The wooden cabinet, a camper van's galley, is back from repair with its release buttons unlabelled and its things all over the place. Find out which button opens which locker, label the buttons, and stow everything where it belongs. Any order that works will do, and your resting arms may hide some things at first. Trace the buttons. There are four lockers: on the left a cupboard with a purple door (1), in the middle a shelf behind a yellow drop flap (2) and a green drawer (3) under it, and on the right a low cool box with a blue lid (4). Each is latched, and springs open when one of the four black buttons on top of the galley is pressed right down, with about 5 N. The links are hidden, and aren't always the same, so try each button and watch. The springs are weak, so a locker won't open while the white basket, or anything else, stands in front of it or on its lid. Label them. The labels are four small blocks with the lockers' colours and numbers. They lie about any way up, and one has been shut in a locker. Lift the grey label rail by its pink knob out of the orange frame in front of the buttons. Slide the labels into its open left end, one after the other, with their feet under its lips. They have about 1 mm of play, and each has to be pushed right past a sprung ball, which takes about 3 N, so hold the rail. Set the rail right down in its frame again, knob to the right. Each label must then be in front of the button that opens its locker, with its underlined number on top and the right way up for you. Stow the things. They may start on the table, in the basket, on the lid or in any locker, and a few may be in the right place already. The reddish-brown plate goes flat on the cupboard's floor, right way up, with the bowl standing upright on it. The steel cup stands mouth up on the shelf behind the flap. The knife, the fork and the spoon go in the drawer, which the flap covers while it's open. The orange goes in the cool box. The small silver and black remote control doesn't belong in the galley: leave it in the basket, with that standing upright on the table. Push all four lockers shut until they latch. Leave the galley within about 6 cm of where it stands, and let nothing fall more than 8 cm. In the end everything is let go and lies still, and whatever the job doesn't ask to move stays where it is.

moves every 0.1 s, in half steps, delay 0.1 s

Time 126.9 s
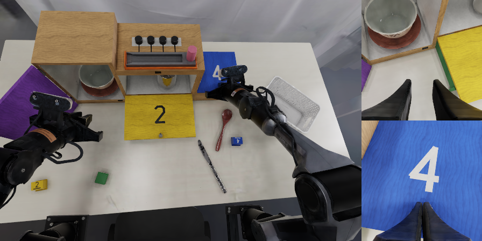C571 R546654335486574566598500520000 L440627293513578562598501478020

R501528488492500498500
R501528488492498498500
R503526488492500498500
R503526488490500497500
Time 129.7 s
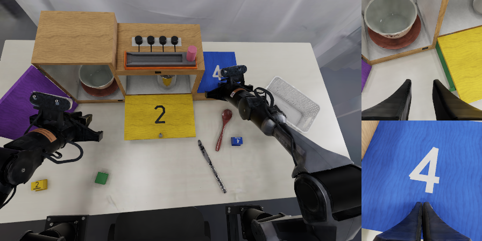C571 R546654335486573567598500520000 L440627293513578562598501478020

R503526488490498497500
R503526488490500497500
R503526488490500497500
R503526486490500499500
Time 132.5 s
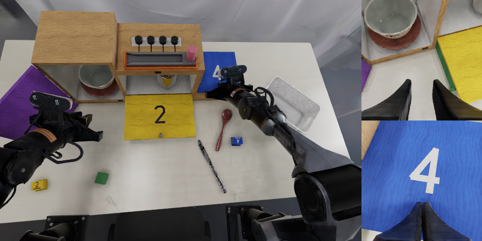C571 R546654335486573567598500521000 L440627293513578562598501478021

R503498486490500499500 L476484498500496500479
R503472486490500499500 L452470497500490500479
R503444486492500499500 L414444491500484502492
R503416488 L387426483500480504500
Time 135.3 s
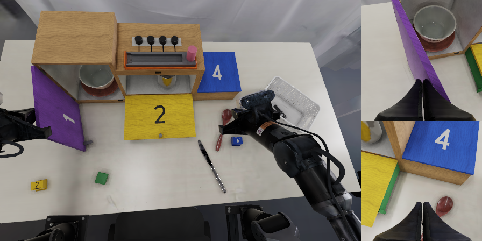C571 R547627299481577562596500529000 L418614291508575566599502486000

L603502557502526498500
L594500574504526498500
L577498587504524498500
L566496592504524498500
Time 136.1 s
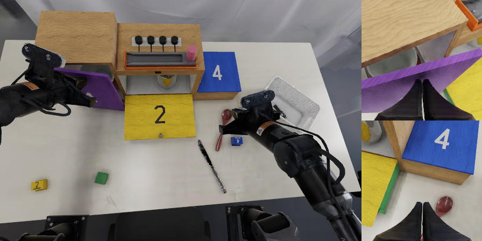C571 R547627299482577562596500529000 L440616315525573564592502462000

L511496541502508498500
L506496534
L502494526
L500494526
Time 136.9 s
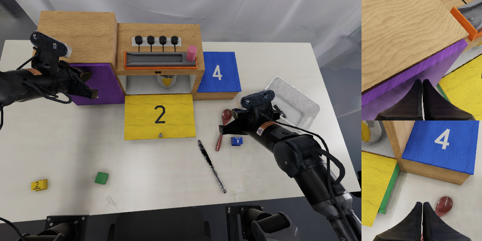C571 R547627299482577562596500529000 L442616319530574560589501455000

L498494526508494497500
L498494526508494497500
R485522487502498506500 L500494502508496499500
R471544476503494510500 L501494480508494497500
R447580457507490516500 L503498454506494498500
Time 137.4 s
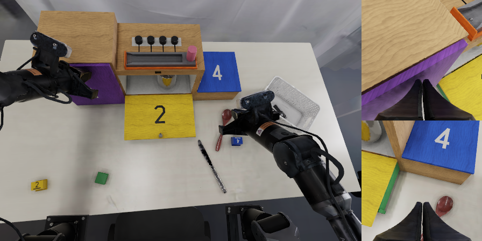C571 R546629298481576561596501529000 L442616319530574561590501456000

R428600441511486521500 L507498428
R418612431513486521500 L506518408496486500500
R416612427513488521500 L498540400490474501500
R420606431513492511500 L490552405488468503500
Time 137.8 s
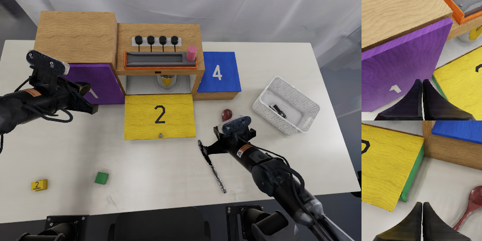C571 R535647288468572562592508538000 L442617308527573563592500461000

R428598437512496503500 L485554415490470503500
R445582477516504493500 L486540437494478502500
R455570509519508489500 L491528453498484500500
R463552542519510491500 L496512474500492500500
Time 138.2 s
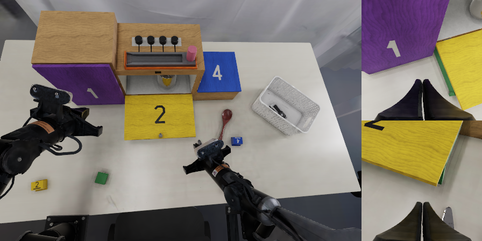C571 R522664279465569564590506543000 L440626295515578561597501476000

R466540562516510495500 L499502486
R472530560512508501500 L500498494
R479528551508504502500 L502498494
R488504531506502504500 L502498494
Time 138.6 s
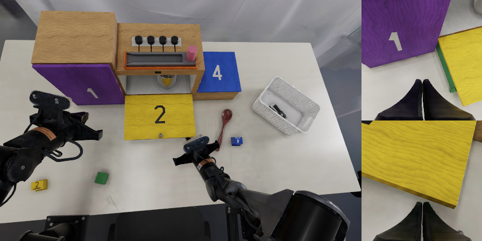C571 R517672287471566570592499539000 L439627293513578562598500478000

R495484516506502502500 L502498496
R498464504506502502500
R500452498504502504500
R498436500508504504500
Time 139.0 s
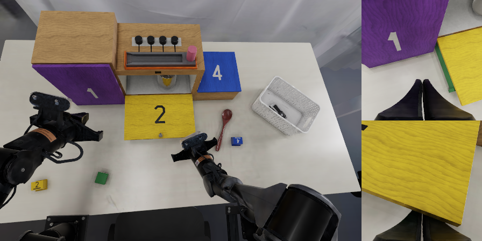C571 R516671289471565570592499538000 L440627293514577562598500478000

R498426504510506505500
R499410512512506505500
R497396518514508507500
R496382530516508507500
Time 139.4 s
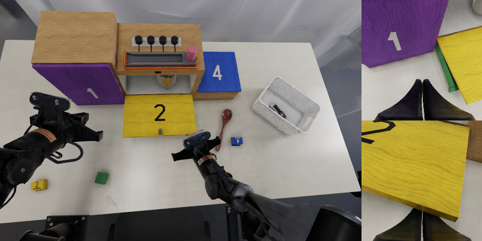C571 R516660289472563573593500536000 L440627293514577562598501478000

R497378542518508507500
R496380558518508505500
R498384570518510505500
R499394582518510505500
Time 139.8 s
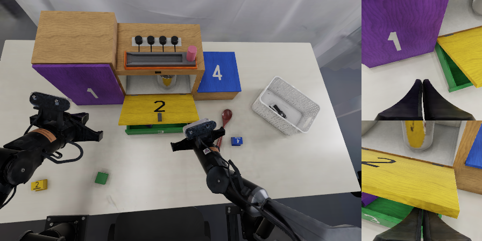C571 R515643297474556578595500532000 L440627293514577562598501478000

R498404590520510505500
R498420596520510505500
R498434600518510505500
R496454588514508503500
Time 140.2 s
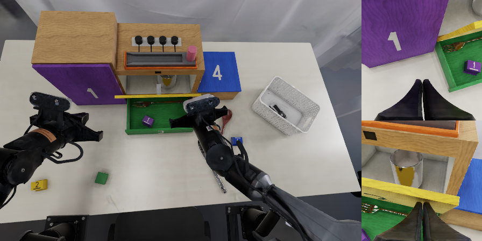C571 R514630311476548584596501527000 L440627293514577562598501478000

R497466574514506501500
R498478556510504501500
R499486546508502501500
R500490530
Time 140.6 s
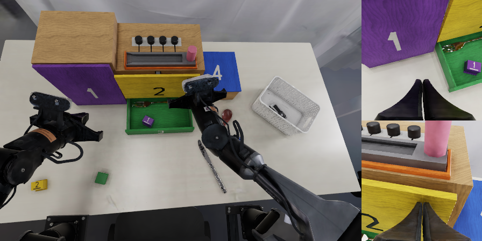C571 R513626323479544587597500524000 L440627293514577562598501478000

R501490516
R501492508
R501492508
R501492508
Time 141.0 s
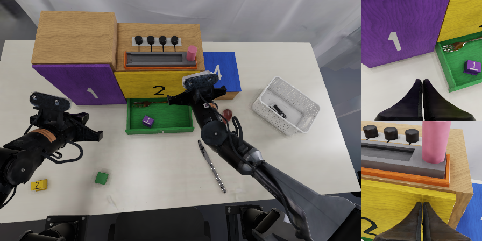C571 R513626325479543588597500523000 L440627293514577562598501478000

R501492508
R501492508
R501492508
R503494484 L518514505492500499540
R505494460 L535530510484500501540
R506494444502500502500 L565554518472498500540
R506496438500498502500 L583576521462494502535
R525500447496490508500 L597590522458488503522
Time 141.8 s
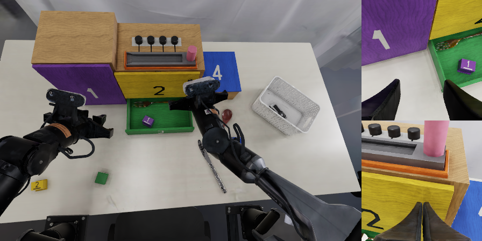C571 R514625319478542588597499524000 L447632295514582555597499478051

R545506457489482511500 L603596522458484505509
R573512458481480509500 L603594520461480508500
R589516453474478502500 L601592520465478508500
R591514448470482496500 L585580513473480508500
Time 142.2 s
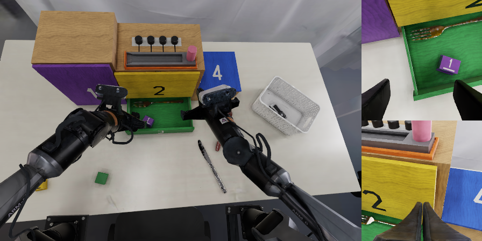C571 R522625313470546583595506531000 L465647299508592537599497486066

R565512456474490492500 L548552507482486507500
R567514452469496486500 L538544504486486507500
R573514449463506480500 L528536502488488507500
R585508447460512473500 L528536500490490507500
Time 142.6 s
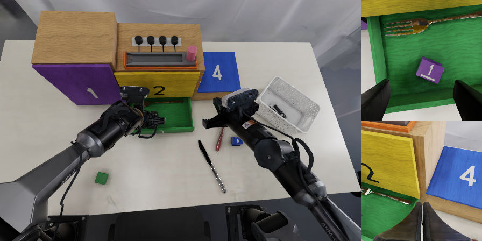C571 R535627306467560573593507537000 L476656301503596529600499494066

R571502456469514478500 L514526497492494505500
R554500465477514483500 L502514498494498504500
R531500480489508491500 L494508498
R515498491494506496500 L494506498
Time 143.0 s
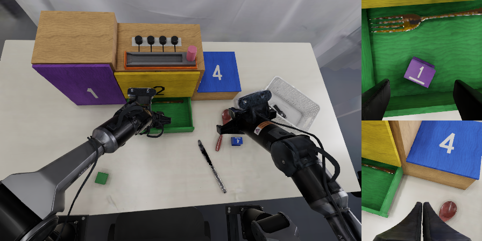C571 R546628299480576562595500531000 L479659301501596527600500497066

R506494496 L494506498
R502494498 L494506498
R500494498 L494504498
R498494498 L496504500
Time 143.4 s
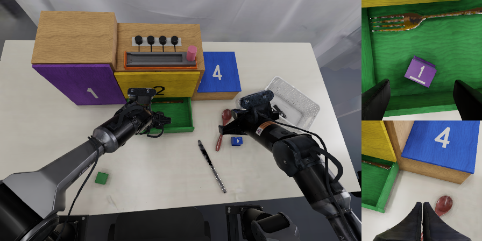C571 R547628299482577561596499529000 L479659301500597526600501497066

R498496500
hold
hold
hold
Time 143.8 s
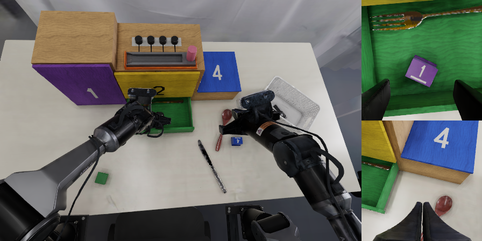C571 R547628299482577561596500528000 L478659301500597525600501497066

L500520506
L499542512
L501554516
L501556518
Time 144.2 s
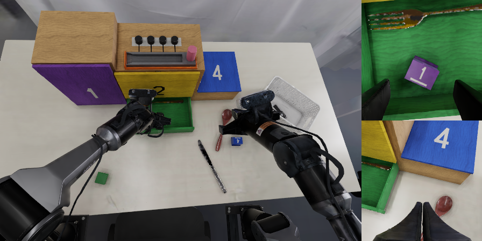C571 R547628299482577562596500529000 L478663301499597524600502497066

L501548516
L501542516
L499528512
L499514508
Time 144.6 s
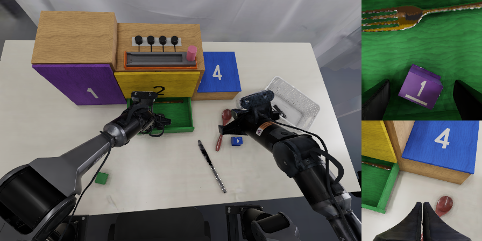C571 R547628299482577562596500529000 L479671303499597523600501497066

L498504506
L498502504
L498502504
L498502504
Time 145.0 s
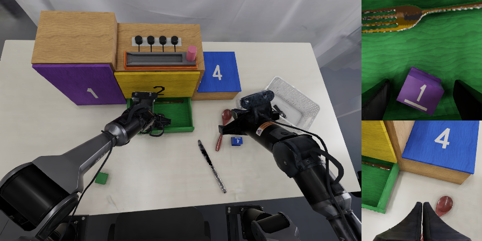C571 R547628299482577562596500529000 L479672304500597524600501496066

L498502504
hold
hold
hold
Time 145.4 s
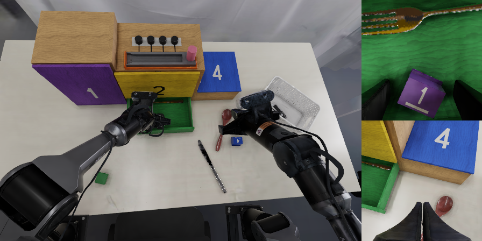C571 R547628299482577562596500529000 L479672304500597525600501496066

hold
L500500500500500500460
L500500500500500500460
L500500500500500502460
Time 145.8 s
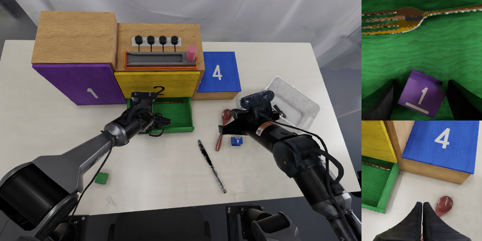C571 R547628299482577562596500529000 L479672304500597525600501497047

L500500500500500500460
L500500500500500500460
L502500498500500500460
L502480498
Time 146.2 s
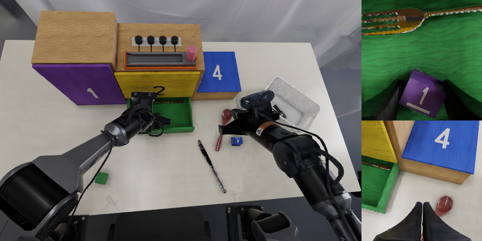C571 R547628299482577562596500529000 L478672304500597525600501497042

L500460498
L500438498
L502420498
L502426498
L502440496
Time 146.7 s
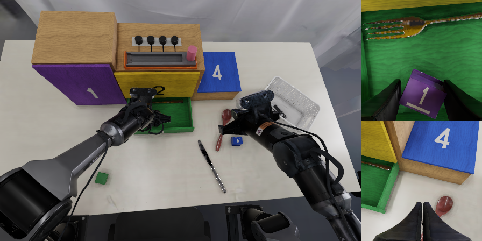C571 R547628299482577562596500529000 L478665305499597525600502497042

L502462496
L502476496
L502484496
L502486498
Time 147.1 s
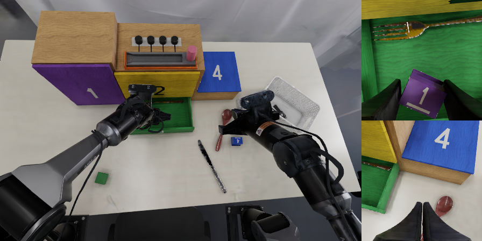C571 R547628299482577562596500529000 L478660304498597525600502497042

L502486498
L502488500
L502492500
hold
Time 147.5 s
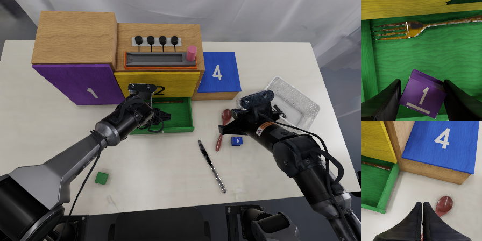C571 R547628299482577562596500529000 L478659304499597525600502497042

hold
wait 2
L479486491504500500490
L459472481508498501490
L411474476508494501490
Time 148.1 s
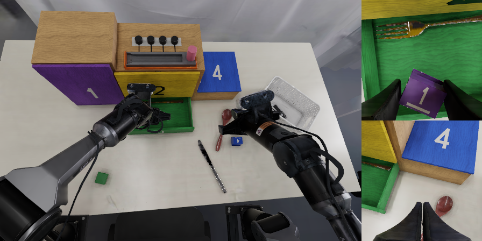C571 R547628299482577562596500529000 L477657303499597525600501497042

L377482478506490500490
L351512483502486502490
L343536484500484502490
L349562482498484502490
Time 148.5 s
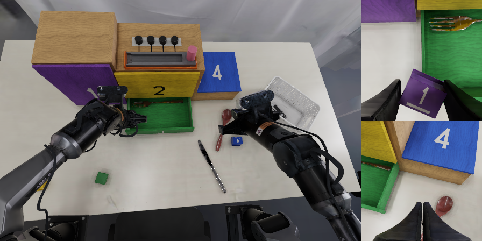C571 R547628299482577562596500529000 L456654299497596527600502505042

L355574481500486500490
L375574482500488500490
L389568485502488500490
L426558491504492498490
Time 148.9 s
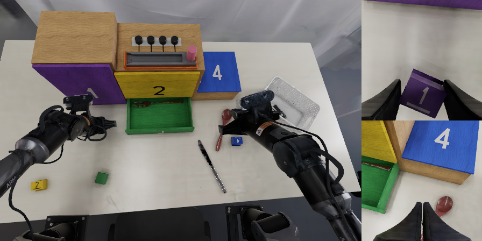C571 R547628299482577562596500529000 L432665295494597524599503514042

L456558495504496498490
L482554497
L496550498
L500534498
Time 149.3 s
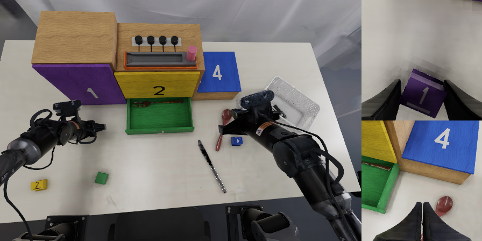C571 R547628299482577562596500529000 L424672294494596526598502517042

L500522498
L500516498
L500514496
L500514496
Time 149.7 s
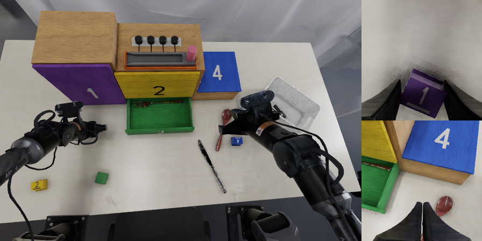C571 R547628299482577562596500529000 L424674294494596526599501517042

L500514496
L500510496
L500506496
hold
